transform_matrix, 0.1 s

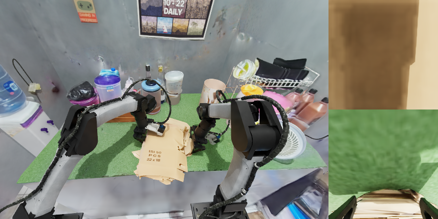R 304 -273 24, -3 25 -97, -99 11 6, 92. L 353 -27 40, -11 -16 -98, -93 36 4, 88. Camera -83 -65 637, 73 -8 -67, -8 -100 4
right matrix: -0.116 -0.993 -0.031 0.304 -0.964 0.105 0.246 -0.273 -0.241 0.058 -0.969 0.024; gripper: 0.092
left matrix: -0.343 -0.933 -0.106 0.353 -0.920 0.356 -0.163 -0.027 0.190 0.042 -0.981 0.040; gripper: 0.088

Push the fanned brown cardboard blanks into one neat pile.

right matrix: -0.045 -0.998 0.036 0.325 -0.950 0.053 0.307 -0.252 -0.308 -0.020 -0.951 0.032; gripper: 0.093
left matrix: -0.375 -0.920 -0.114 0.346 -0.889 0.392 -0.239 -0.062 0.264 0.012 -0.964 0.037; gripper: 0.090
